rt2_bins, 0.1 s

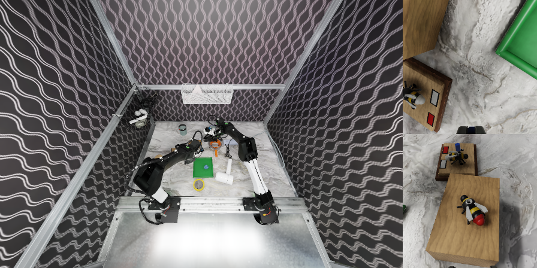R 456 38 89, -15 86 -49, 99 17 0, 26. L 301 168 80, 40 15 -90, -80 -42 -43, 8. Camera -126 58 887, 63 1 -78, 1 -100 -1

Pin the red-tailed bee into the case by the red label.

0 128 128 128 128 128 128 183 132 127 131 122 119 138 255
